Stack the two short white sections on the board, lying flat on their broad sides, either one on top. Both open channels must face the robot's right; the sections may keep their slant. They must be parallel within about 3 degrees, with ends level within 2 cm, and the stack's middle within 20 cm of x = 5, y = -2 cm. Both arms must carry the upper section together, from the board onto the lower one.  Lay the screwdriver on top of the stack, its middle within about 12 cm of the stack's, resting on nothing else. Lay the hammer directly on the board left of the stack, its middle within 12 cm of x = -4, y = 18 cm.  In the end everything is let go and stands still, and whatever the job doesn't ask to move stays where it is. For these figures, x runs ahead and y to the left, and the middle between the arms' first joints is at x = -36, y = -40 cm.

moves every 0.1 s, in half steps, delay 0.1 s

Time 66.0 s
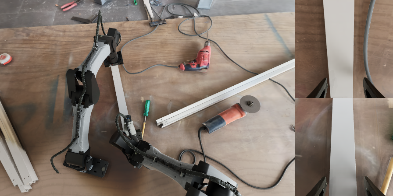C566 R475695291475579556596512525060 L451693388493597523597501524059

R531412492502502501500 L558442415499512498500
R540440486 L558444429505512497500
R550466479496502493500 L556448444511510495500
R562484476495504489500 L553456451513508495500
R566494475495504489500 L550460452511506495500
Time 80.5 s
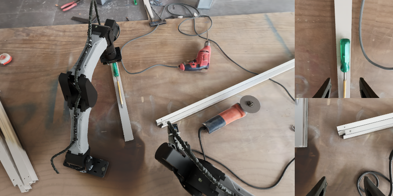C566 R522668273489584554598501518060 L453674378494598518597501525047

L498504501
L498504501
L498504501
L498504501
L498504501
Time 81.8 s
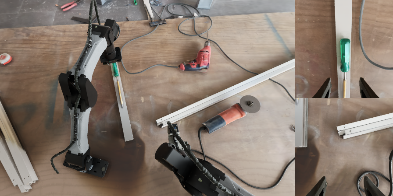C566 R522668273489584554598501518060 L453674377494598518597501525047

L499504498
L499504498
L499504498
L499504498
done
